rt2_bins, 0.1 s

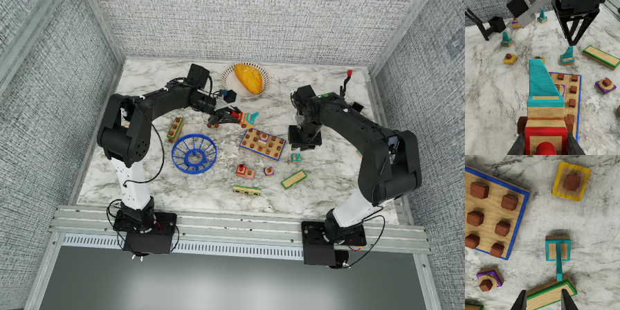R 271 -190 91, 4 6 -100, 2 -100 -6, 27. L 348 22 147, -5 -89 -45, -98 12 -13, 31. Camera -173 11 865, 46 3 -89, 6 -100 0

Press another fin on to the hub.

0 128 128 128 129 128 128 180 127 127 128 128 128 126 255
